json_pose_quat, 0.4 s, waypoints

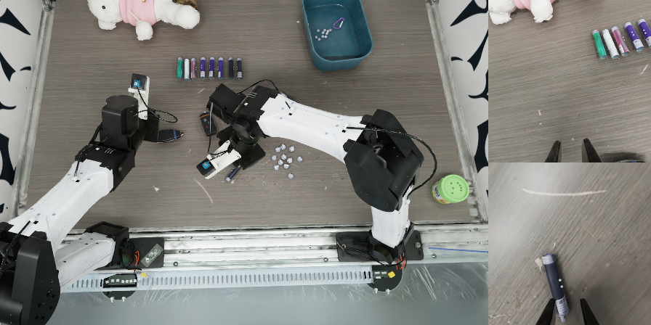R 209 35 44, -16 23 -96, 81 59 1, 20. L 331 246 93, 77 -2 -64, -16 -97 -16, 20. Camera -44 26 861, 29 -2 -96, -3 -100 1
{"right": {"position": [0.209, 0.035, 0.044], "rotation": [0.124, -0.449, -0.882, -0.067], "gripper": 0.020}, "left": {"position": [0.331, 0.246, 0.093], "rotation": [0.039, -0.900, 0.109, -0.421], "gripper": 0.020}}

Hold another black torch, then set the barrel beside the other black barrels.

{"right": {"position": [0.195, 0.037, 0.045], "rotation": [0.159, -0.344, -0.923, -0.072]}, "left": {"position": [0.343, 0.243, 0.117], "rotation": [0.031, -0.880, 0.101, -0.464]}}
